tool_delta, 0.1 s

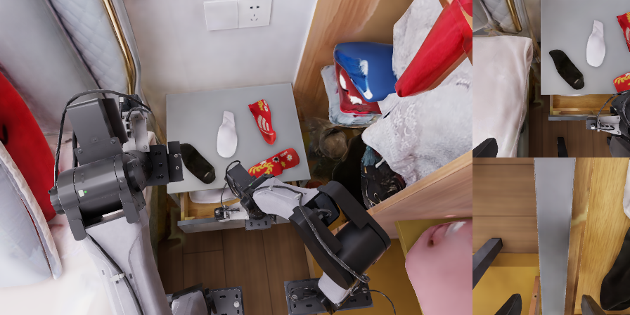R 42 877 185, 1 100 0, -10 0 100, 49. L -173 518 216, -6 86 50, 100 1 10, 92. Camera 844, -2 92 39, 100 2 0

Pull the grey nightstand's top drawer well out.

R498497500501499500499
